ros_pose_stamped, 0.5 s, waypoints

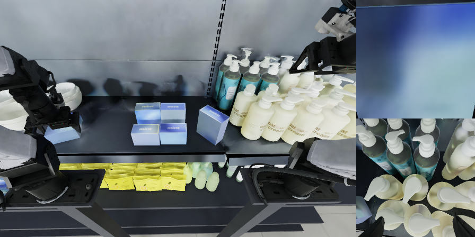R 213 -361 244, 66 10 -75, 7 -100 -7, 76. L 184 387 30, 15 9 -98, 33 -94 -4, 91. Camera -165 3 404, 75 -2 -66, -2 -100 1
right_pose: {position: {x: 0.2129, y: -0.3605, z: 0.2438}, orientation: {x: -0.934, y: -0.021, z: -0.354, w: 0.045}}
right_gripper: {position: 0.0761}
left_pose: {position: {x: 0.1838, y: 0.3868, z: 0.0304}, orientation: {x: -0.982, y: -0.167, z: -0.082, w: 0.032}}
left_gripper: {position: 0.0907}

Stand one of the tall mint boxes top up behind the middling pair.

right_pose: {position: {x: 0.2131, y: -0.3603, z: 0.2440}, orientation: {x: -0.935, y: -0.019, z: -0.351, w: 0.045}}
right_gripper: {position: 0.0753}
left_pose: {position: {x: 0.1866, y: 0.3801, z: 0.0296}, orientation: {x: -0.983, y: -0.166, z: -0.080, w: 0.021}}
left_gripper: {position: 0.0918}
